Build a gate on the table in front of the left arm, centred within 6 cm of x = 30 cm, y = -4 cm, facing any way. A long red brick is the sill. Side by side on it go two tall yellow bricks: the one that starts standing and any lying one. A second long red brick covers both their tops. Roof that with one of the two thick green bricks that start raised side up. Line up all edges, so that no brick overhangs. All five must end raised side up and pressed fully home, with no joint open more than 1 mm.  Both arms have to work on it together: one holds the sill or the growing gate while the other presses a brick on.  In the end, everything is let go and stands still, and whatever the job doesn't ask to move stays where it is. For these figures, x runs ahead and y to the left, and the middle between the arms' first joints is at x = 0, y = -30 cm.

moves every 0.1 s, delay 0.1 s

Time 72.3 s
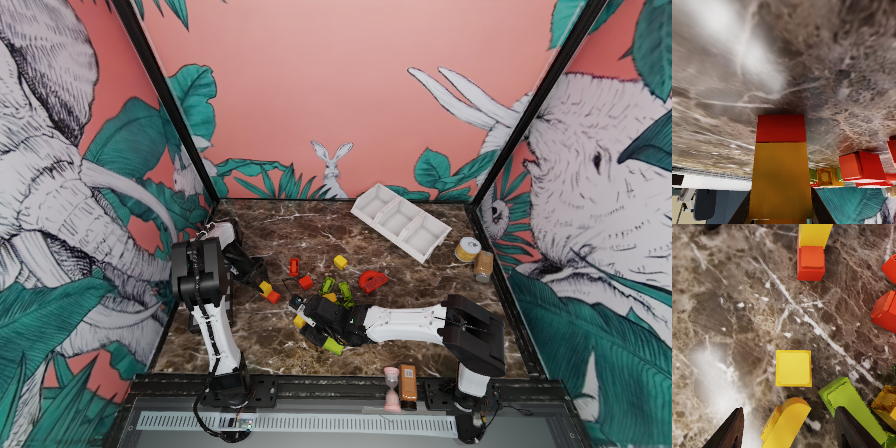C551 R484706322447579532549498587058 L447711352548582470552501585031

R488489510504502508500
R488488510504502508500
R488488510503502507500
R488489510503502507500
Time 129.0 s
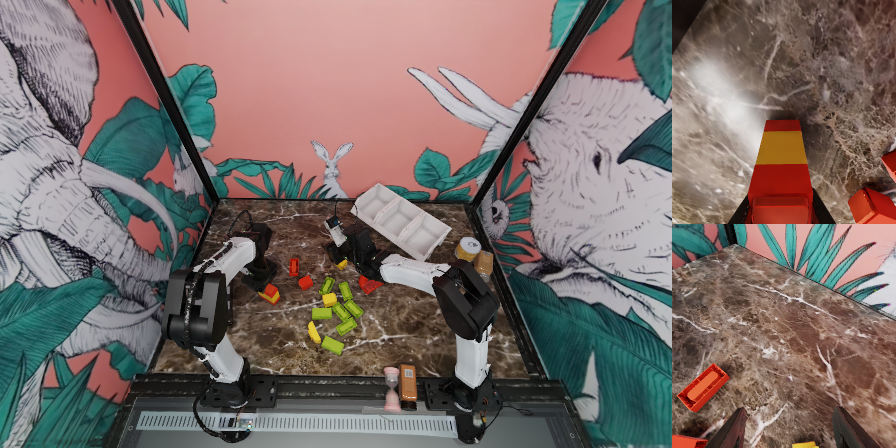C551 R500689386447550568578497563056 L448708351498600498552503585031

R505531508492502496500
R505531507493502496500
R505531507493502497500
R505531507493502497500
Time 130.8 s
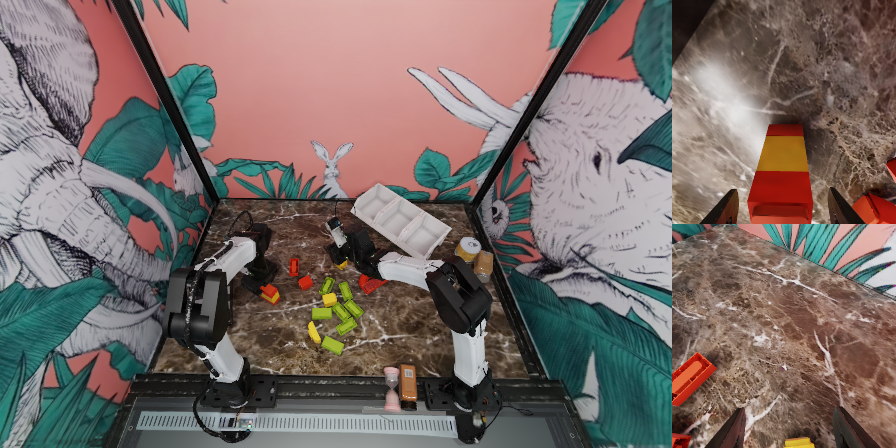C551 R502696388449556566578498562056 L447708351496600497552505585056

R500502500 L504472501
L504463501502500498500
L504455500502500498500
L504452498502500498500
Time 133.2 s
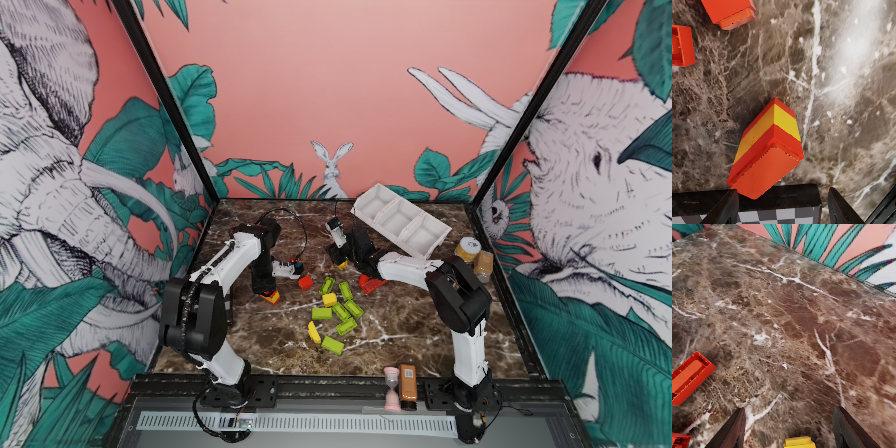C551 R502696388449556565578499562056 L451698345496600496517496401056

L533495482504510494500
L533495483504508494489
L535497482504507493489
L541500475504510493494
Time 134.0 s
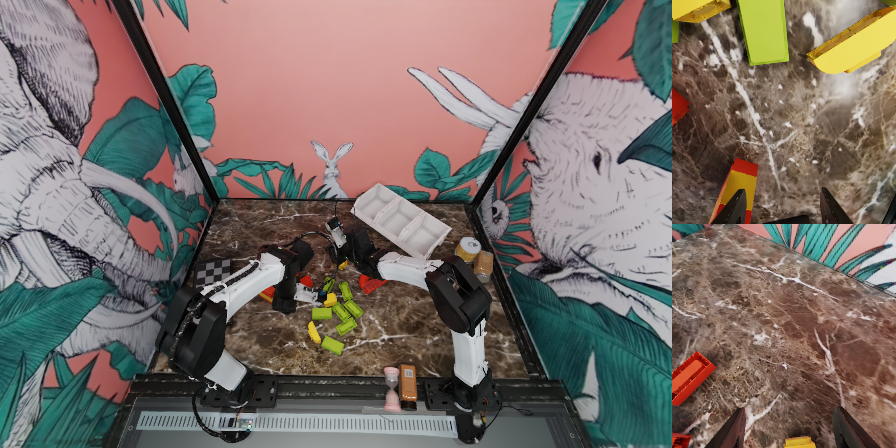C551 R502696388449556565578499562056 L468702332495600498491497400046

L533498479502506493500
L531498480502505493500
L534499479501506493500
L541501473501508493500
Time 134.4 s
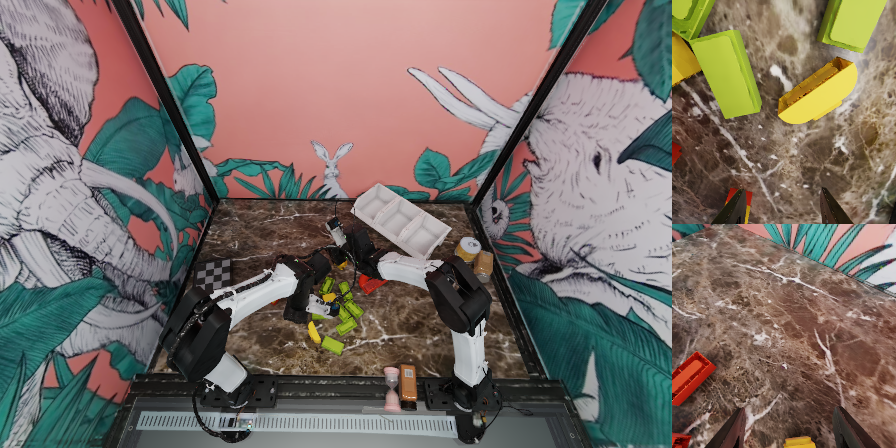C551 R502696388449556565578499562056 L477705326495600500481499402046

L543503470500509493500
L540506471499508494500
L534505475498506495500
L530503478498505495500
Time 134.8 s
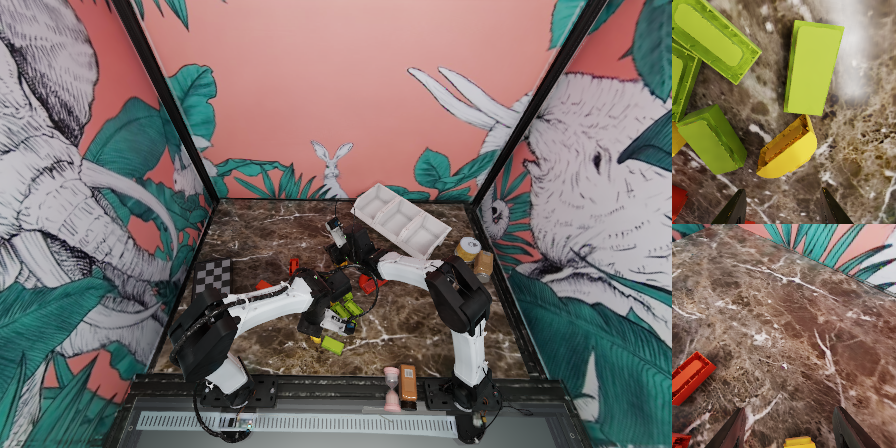C551 R502696388449556565578499562056 L489708317496600502467500406046

L527500481498504494500
L526498483498503494500
L522495488498502494500
L521494489498501493500
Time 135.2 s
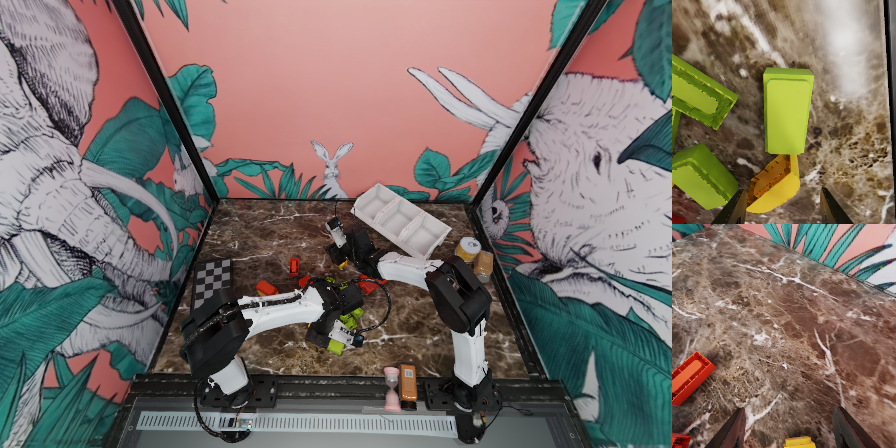C551 R502696388449556565578499562056 L493711313495600501462499408046

L521492490499501493500
L522492489499502493500
L521493490498502493500
L519493492498501493500
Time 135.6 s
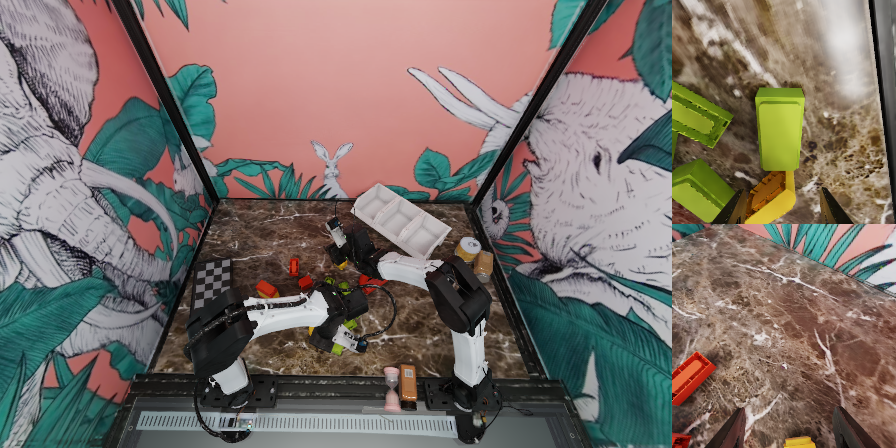C551 R502696388449556565578499562056 L496711311495600502460500408046

L518492492498501494500
L519492490498502494500
L519492490498502494500
L516491492498501494500
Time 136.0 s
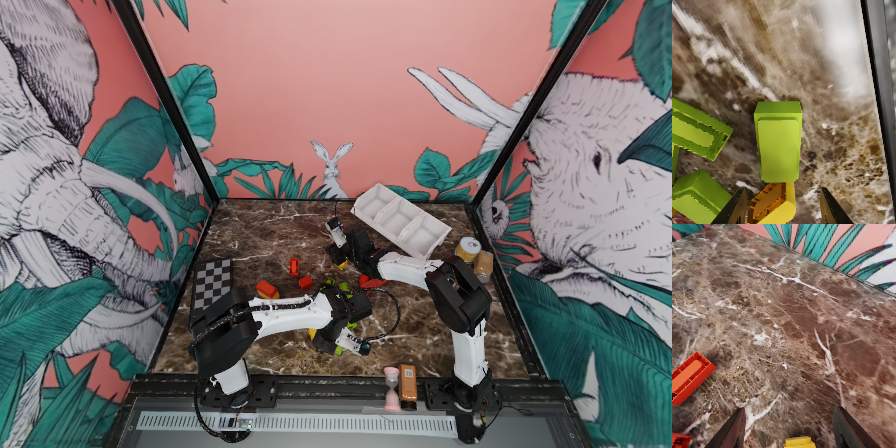C551 R502696388449556565578499562056 L498712310495600502458500409046

L513491494498500494500
L513490495498500493500
L512490495498500494500
L512490494498500494500
L512490494498500494500
L512490494498500494500
L512490494498500494500
L511490494498499494500
L512490494498500494500
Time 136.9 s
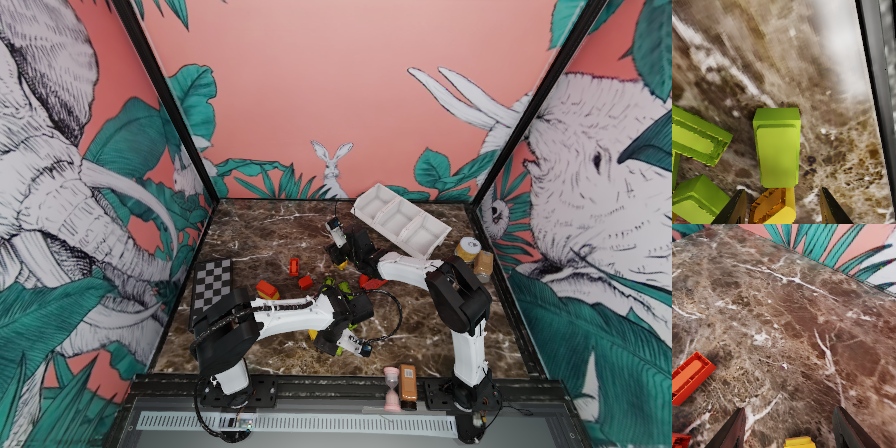C551 R502696388449556565578499562056 L499712310496600502457500409046

L510491495498500494500
L509491495498500494500
L509491495497500494500
L509491495497500495500
L509492495498500495500
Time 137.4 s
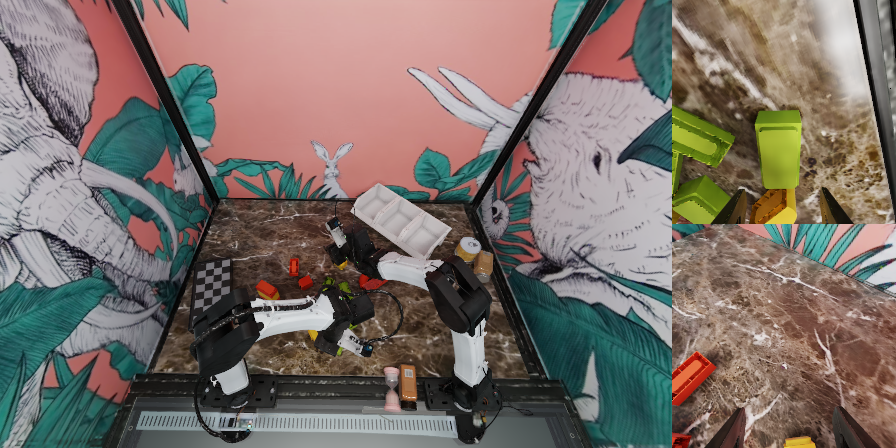C551 R502696388449556565578499562056 L499712310496600502458500409046

L509492495498500495500
L507492495498500495500
L507492495498500495500
L507492495498500495500
L507492495498500495500
L507492495498500495500
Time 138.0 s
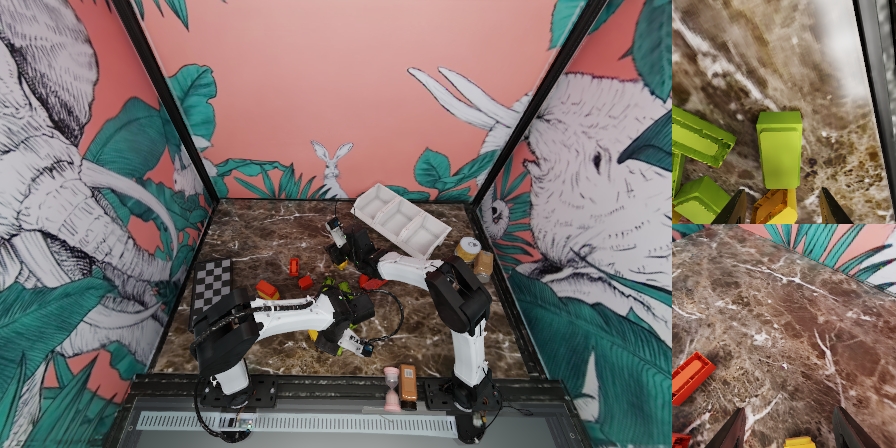C551 R502696388449556565578499562056 L500712309497600502458500409046

L507492495498500495500
L506493497499500496500
L505494498
L504496499
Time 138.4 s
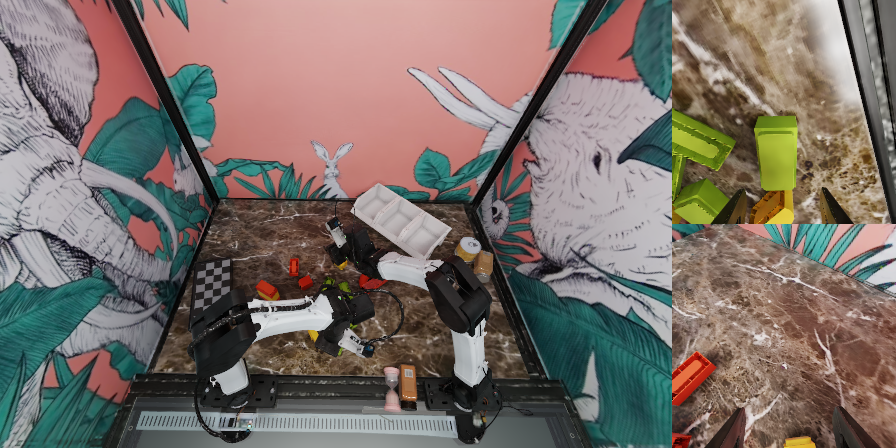C551 R502696388449556565578499562056 L501711308499600500457500409046

L503496500
L503497500
L502497500
L503497500
L502497500
L502497500
L502497500
L502497500
L502497500
L502497500
L502497500
L502498500
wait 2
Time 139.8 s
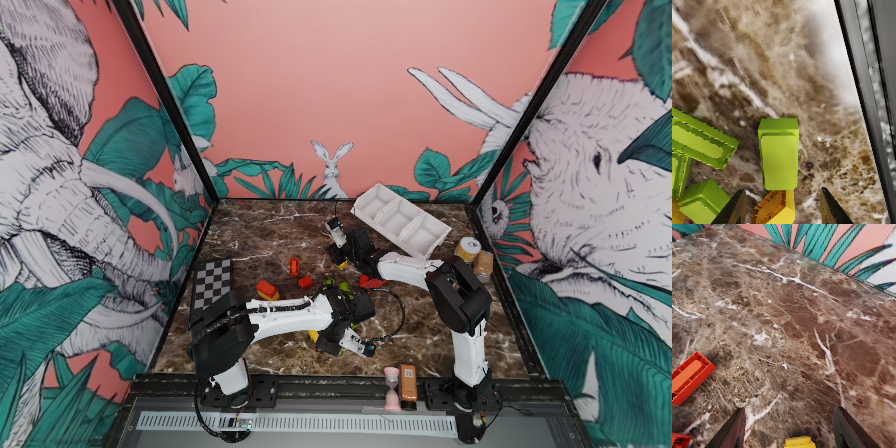C551 R502696388449556565578499562056 L502710308501600500458501409046

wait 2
L499506501
L498512503
L497519503
L495525502
L493527501498501503500
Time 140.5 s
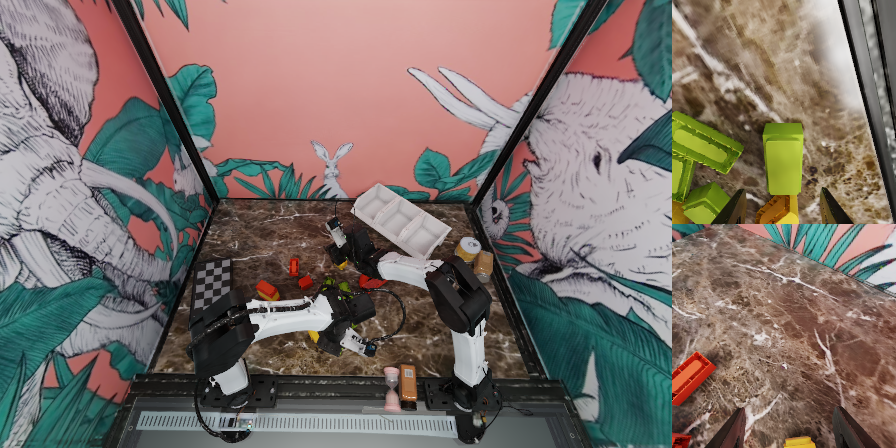C551 R502696388449556565578499562056 L503711309503600501458502409046

L493526501498500503500
L494524501498501503500
L493523500499501503500
L493522500499501503500
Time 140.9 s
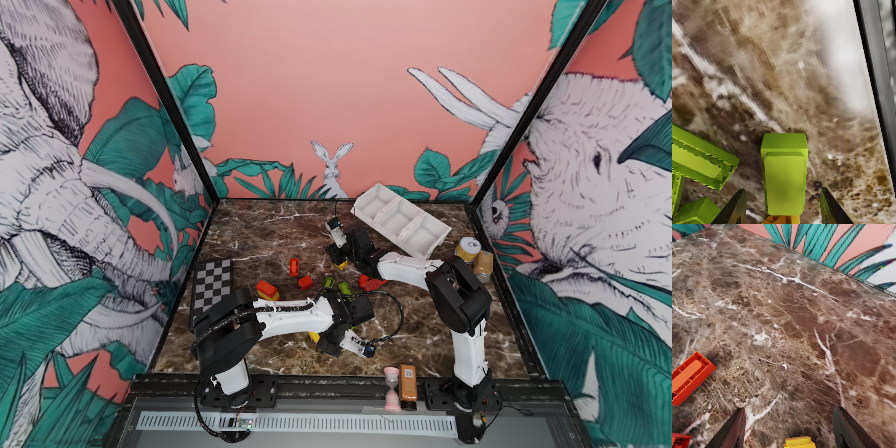C551 R502696388449556565578499562056 L503715309503600501458502409046

L492522500498501504500
L492522500498501504500
L491519499498501504500
L490516499498501504500
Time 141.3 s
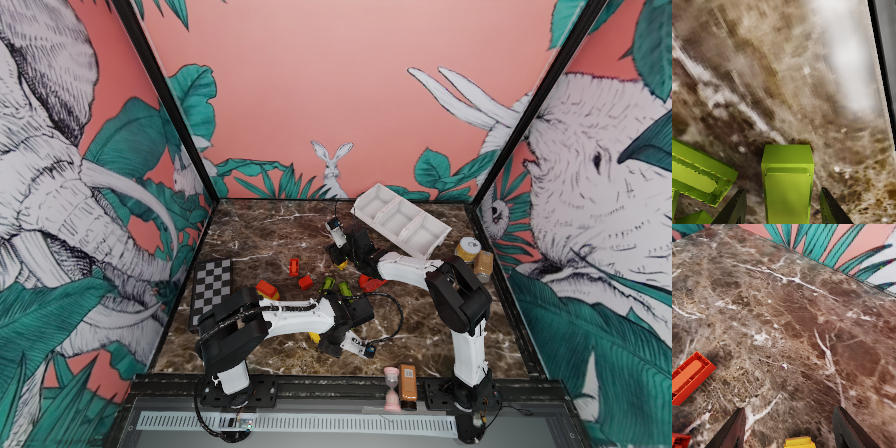C551 R502696388449556565578499562056 L503718309504600501458503409046

L490513499498501504500
L490513499498501504500
L490513498498501504500
L490513498498501504500
